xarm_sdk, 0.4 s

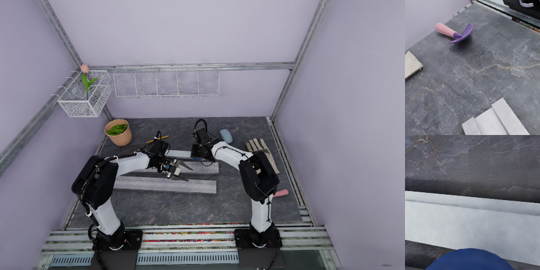R 395 -40 84, 43 30 -85, 1 -94 -33, 58. L 246 2 135, -30 -92 -25, -81 38 -44, 51. Camera -123 -58 877, 63 -1 -77, -1 -100 0
right.set_servo_cartesian([395.2, -39.5, 83.7, -159.0, -24.0, -8.5])
right.set_gripper_position(528)
left.set_servo_cartesian([245.7, 2.0, 135.4, -119.4, -60.0, -172.1])
left.set_gripper_position(469)

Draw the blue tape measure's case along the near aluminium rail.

right.set_servo_cartesian([344.8, -47.6, 123.0, -144.1, -20.9, -2.6])
right.set_gripper_position(476)
left.set_servo_cartesian([249.6, -8.5, 126.9, -117.5, -56.1, -175.3])
left.set_gripper_position(471)
